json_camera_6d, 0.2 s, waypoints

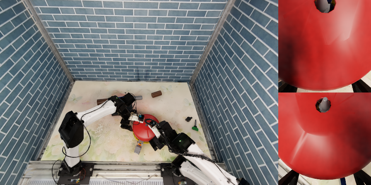R 105 278 770, -32 23 92, 76 -51 40, 91. L -40 210 835, 41 69 60, -28 72 -63, 86. Camera 899, 2 -62 -78
{"right": {"position": [0.105, 0.278, 0.770], "rotation": [-0.557, -0.830, 0.015, 0.764, -0.505, 0.400], "gripper": 0.091}, "left": {"position": [-0.040, 0.210, 0.835], "rotation": [0.864, -0.092, -0.494, -0.284, 0.720, -0.633], "gripper": 0.086}}

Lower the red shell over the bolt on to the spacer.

{"right": {"position": [0.101, 0.284, 0.784], "rotation": [-0.539, -0.842, 0.012, 0.772, -0.488, 0.408], "gripper": 0.090}, "left": {"position": [-0.023, 0.217, 0.841], "rotation": [0.823, -0.093, -0.560, -0.329, 0.726, -0.604], "gripper": 0.086}}
